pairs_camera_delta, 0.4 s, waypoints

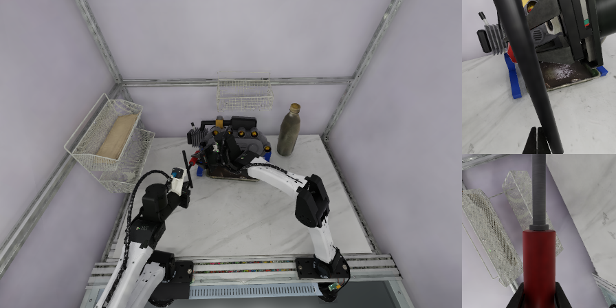R -152 19 787, -87 3 48, 25 89 39, 24. L -169 118 734, 34 -40 85, 93 29 -23, 0. Camera 881, 0 -64 -77

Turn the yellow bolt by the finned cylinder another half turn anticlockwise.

R: position x=+4 y=-5 z=+10 rotation rx=+0.9 ry=+1.8 rz=+1.2 grip=-24 | L: position x=+57 y=-25 z=-13 rotation rx=+1.1 ry=-1.7 rz=-2.8
